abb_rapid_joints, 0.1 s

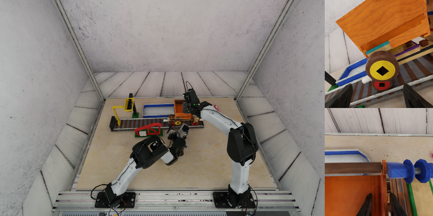R joints 27 114 96 -30 21 17, 504 -118 174, 72 -5 -69, 0 -100 7, 25. L joints -55 134 61 70 -57 25, 401 -27 87, 100 3 -3, 1 -88 -47, 76. Camera -125 54 880, 66 1 -75, 0 -100 -1
T_ROB_R: MoveAbsJ [27.4,114.0,95.8,-29.7,21.4,16.8], vmax, fine, tool0;
T_ROB_R: g_MoveTo 24.7;
T_ROB_L: MoveAbsJ [-54.9,134.0,61.2,69.9,-56.6,25.5], vmax, fine, tool0;
T_ROB_L: g_MoveTo 75.8;

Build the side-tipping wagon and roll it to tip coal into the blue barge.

T_ROB_R: MoveAbsJ [28.0,113.7,95.6,-26.6,20.3,17.9], vmax, fine, tool0;
T_ROB_R: g_MoveTo 25.2;
T_ROB_L: MoveAbsJ [-56.3,131.6,59.2,71.0,-58.0,25.7], vmax, fine, tool0;
T_ROB_L: g_MoveTo 76.8;
